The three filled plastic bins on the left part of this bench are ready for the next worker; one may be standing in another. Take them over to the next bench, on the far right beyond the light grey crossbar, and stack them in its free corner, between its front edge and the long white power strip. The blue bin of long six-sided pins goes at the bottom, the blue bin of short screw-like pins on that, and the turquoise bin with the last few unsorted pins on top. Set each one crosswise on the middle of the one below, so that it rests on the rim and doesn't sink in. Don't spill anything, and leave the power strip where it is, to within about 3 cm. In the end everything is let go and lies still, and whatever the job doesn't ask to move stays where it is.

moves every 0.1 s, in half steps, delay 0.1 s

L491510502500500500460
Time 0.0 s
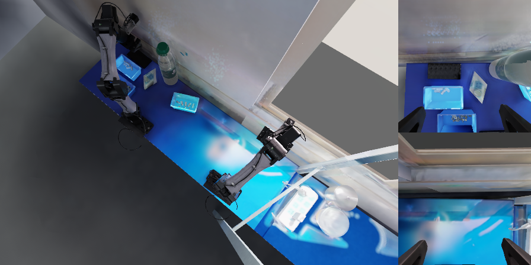C576 R580766302528588537580499440092 L415768428528589535579500439092

L480518504497500500460
L454544507496502498477
L429564512496502495500
L410590517494506492500
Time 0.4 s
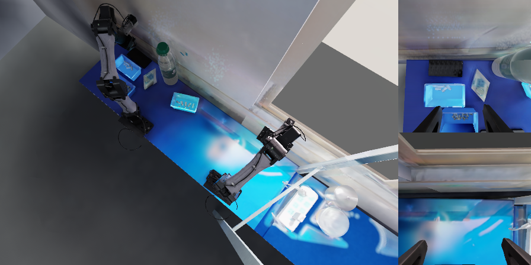C576 R580766302528588537580499440092 L409772429526591533580498441051

L404600522497510490500
L401608528501512489500
L401612528503514487500
L408606527505516488500
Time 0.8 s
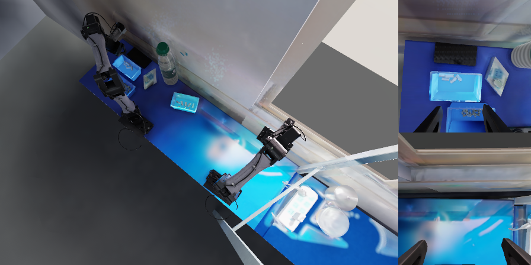C576 R580766302528588537580499440092 L391790430528592528583492444051

L412600526508516488500
L427590522509514490500
L440582519509512490500
L462566516509512490500
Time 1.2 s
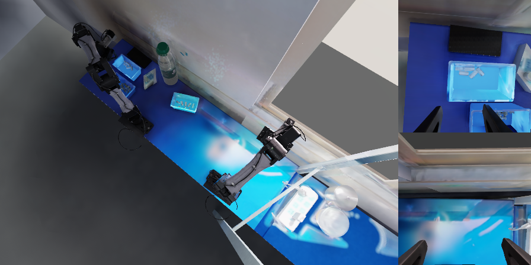C576 R580766302528588537580499440092 L374806433531591527581489443051

L476558515508512488500
L493544511505510488500
L506532508504508486500
L514520504503506487500
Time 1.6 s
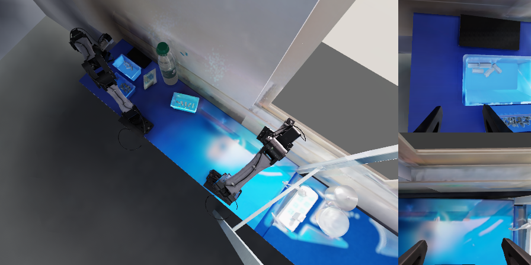C576 R580766302528588537580499440092 L368815435533590528579489440051

L517510502503506487500
L517508499501504489500
L516508497500504487500
L517508496500502487500
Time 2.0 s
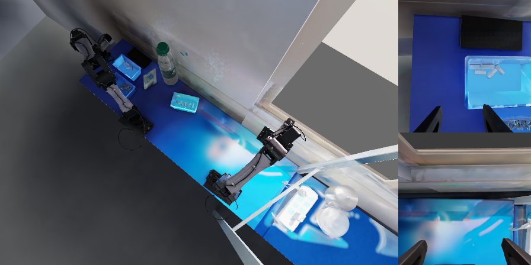C576 R580766302528588537580499440092 L368816436533590529579490439051

L517508496500502487500
L516508494500502487500
L516506494498502488500
L516506494498502488500
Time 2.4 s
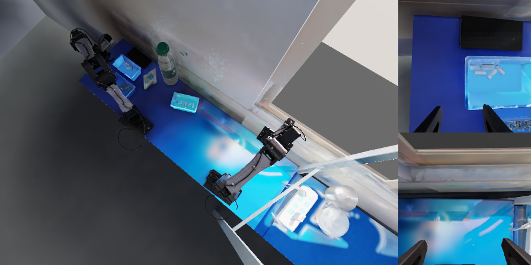C576 R580766302528588537580499440092 L368816436534590529579490439051

L516506494498502488500
L516506494498502488500
L516506494498502488500
L516506494498502488500
L515506493498502488500
L512506493498502491500
L509504492498502494500
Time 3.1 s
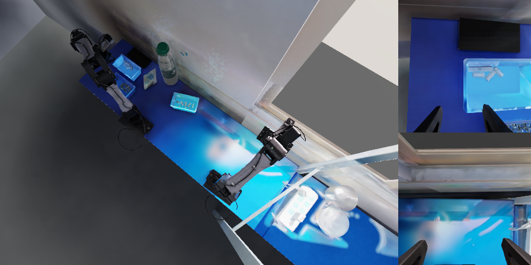C576 R580766302528588537580499440092 L369817436536588529578489438051

L506500492
L505500493
L506500492
L505500493
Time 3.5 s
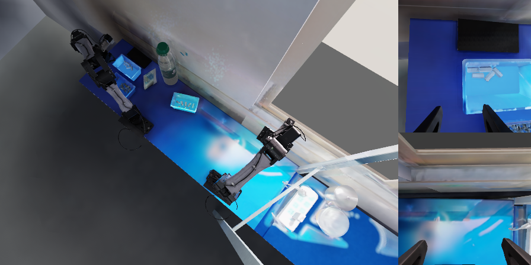C576 R580766302528588537580499440092 L369817436537588530577488438051

L505502493
L505502493
L505500493
L505500493
L505500493
L509508498
L511516501
L519536510
L523554518
L525562526
L523562531
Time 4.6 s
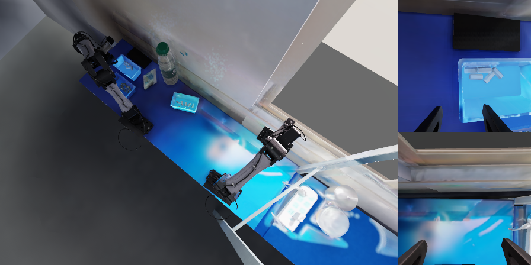C576 R580766302528588537580499440092 L371823435539588527577485437051

L516548531
L510538531504496502500
L506524526504496502500
L505518522504496502500
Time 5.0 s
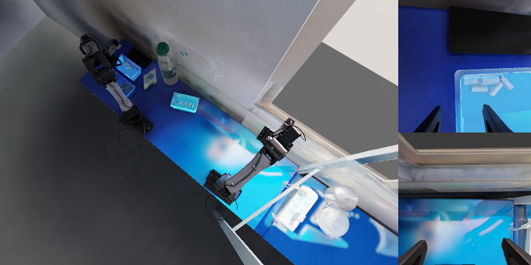C576 R580766302528588537580499440092 L374831438539588526576485437051

L504510515503496500460
L505504512503496500460
L505502512501496502468
L503502510501496502488
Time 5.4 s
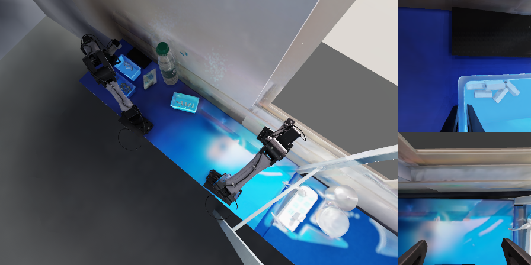C576 R580766302528588537580499440092 L375832439539588528576486437007

L502504509
L502504509
L501502507
L502496506
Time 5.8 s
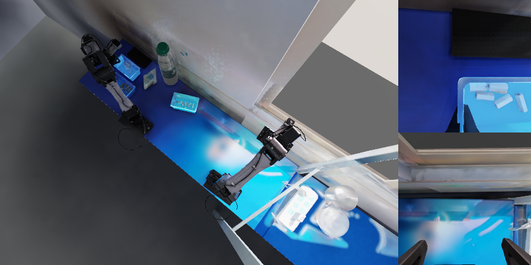C576 R580766302528588537580499440092 L375832439539588528576486437003

L502488506
L501464507
L499442506
L501408504
L501378504
L515372490
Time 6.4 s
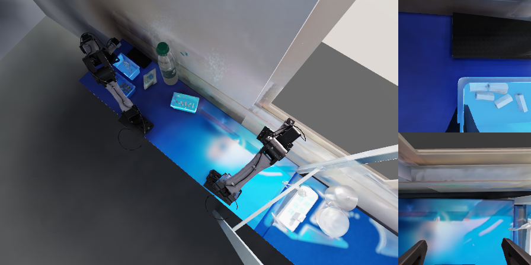C576 R580766302528588537580499440092 L374829440540588527576485437003

L531374472
L537396464
L536418468
L523444478
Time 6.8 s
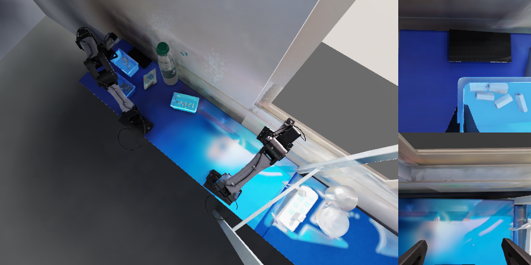C576 R580766302528588537580499440092 L376816438539587529576487437003

L516460484
L511466488
L511466491
L509466492
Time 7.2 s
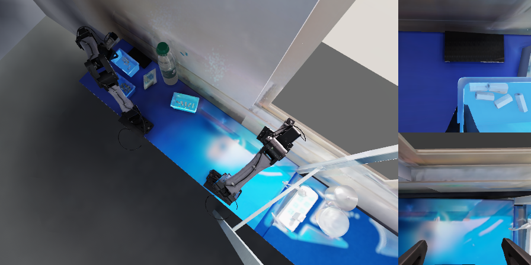C576 R580766302528588537580499440092 L378814437540588528576486437003

L509466492
L509466492
L509466492
L509466492
L509466492
L508468494
L505476496
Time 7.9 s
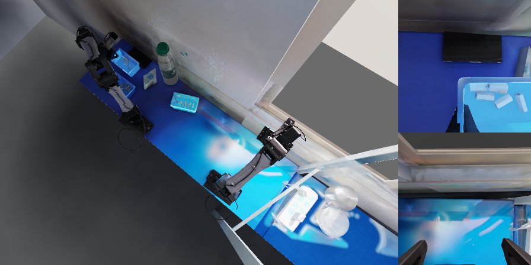C576 R580766302528588537580499440092 L379812436539588528577485438003

L500488500
L497498503
L497500505
L497498505
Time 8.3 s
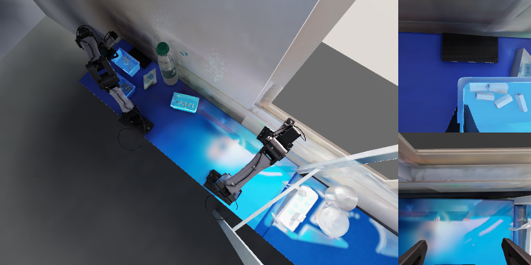C576 R580766302528588537580499440092 L379810435539588528578485439003

L497498505
L497498505
L497498505
L497498505
L497498505
L497498505
L497500505
L498500504
hold
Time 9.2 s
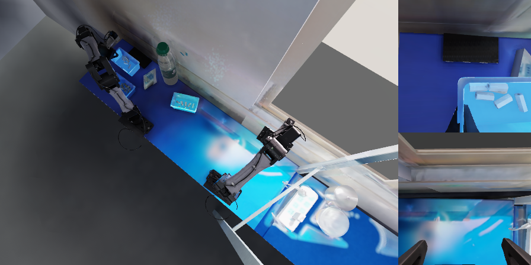C576 R580766302528588537580499440092 L379810435538588528578486439003

hold
L503500495
L510500487
L526498465504504502498
L544496443504504502498
L565498415504506502498
L574496405507508502498
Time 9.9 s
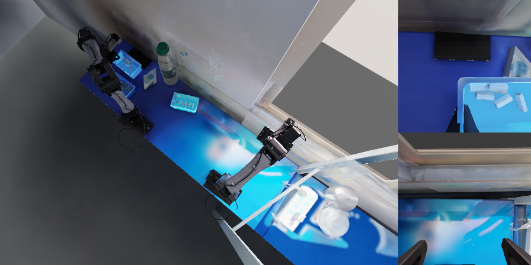C576 R580766302528588537580499440092 L384808429538588529577487438003

L582498393507508502498
L587500389504506502498
L592500385503506500498
L595502380499504498498
